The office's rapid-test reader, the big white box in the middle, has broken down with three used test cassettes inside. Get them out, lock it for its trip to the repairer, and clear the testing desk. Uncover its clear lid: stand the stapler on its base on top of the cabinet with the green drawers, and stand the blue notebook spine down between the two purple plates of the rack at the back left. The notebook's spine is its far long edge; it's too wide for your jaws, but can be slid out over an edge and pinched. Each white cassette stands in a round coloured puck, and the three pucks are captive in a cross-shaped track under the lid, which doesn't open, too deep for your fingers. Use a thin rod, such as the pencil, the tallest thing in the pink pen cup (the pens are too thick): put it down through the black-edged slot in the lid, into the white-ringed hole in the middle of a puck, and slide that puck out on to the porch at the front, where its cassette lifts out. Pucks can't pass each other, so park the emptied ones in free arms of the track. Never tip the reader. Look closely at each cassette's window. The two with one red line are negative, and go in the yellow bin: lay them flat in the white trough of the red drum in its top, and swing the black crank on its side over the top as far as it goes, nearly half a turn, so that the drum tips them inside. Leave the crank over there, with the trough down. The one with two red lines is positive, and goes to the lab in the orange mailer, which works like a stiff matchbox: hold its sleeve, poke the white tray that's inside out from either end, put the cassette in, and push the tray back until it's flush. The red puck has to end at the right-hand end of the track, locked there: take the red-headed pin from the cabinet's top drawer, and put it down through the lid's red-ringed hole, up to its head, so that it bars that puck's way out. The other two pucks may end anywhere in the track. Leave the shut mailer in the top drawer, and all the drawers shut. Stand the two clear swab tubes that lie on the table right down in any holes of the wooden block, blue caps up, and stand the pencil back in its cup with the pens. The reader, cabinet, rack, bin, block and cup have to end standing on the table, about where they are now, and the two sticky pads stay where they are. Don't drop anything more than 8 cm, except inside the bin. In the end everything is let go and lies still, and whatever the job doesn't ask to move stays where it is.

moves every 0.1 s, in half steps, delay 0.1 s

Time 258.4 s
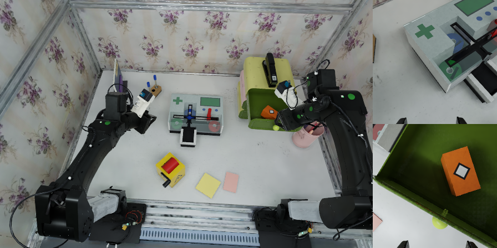C557 R579662358484589543591497541045 L465679375550561562578499438040

R510530498535554509500
R512540510536556509500
R513544524538554509500
R515544532538554509500
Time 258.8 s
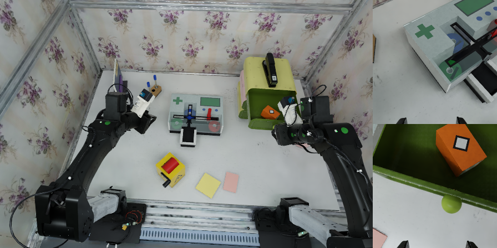C557 R579671352490583555598498520045 L465679375550561562578499438040

R517528552536548507500
R517514566534542505500
R522494600529532502500
R523484622525522501500
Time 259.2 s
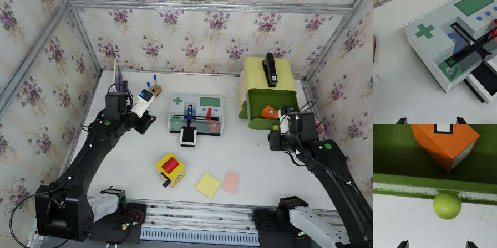C557 R579680354499577564600500501045 L465679375550561562578499438040

R522478640520514500500
R520470651520510498500
R513456655524504499500
R509448657526500499500
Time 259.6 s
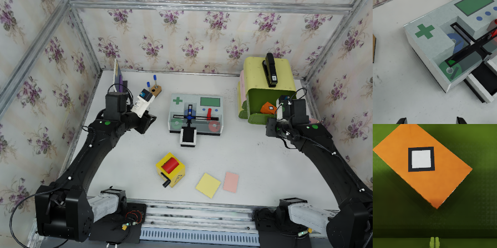C557 R582684370504579562600500493045 L465679375550561562578499438040

R509448647526498499500
R509448635526498497500
R506452611526498497500
R507456595524498497500
